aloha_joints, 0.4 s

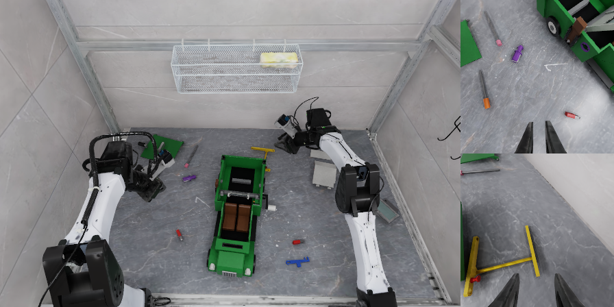R joints 6 152 136 -35 -41 -40, 614 -129 82, 40 69 -60, 87 -50 1, 38. L joints 8 84 71 -54 23 47, 340 285 180, 39 -35 -85, -69 -73 -1, 15. Camera -111 65 899, 63 0 -78, 0 -100 0
[0.133, 1.474, 1.234, -0.946, 0.408, 0.816, 0.16, 0.106, 2.654, 2.366, -0.619, -0.707, -0.705, 0.41]

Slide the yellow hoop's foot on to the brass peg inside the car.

[0.133, 1.474, 1.234, -0.946, 0.408, 0.816, 0.16, 0.102, 2.670, 2.380, -0.635, -0.714, -0.711, 0.41]
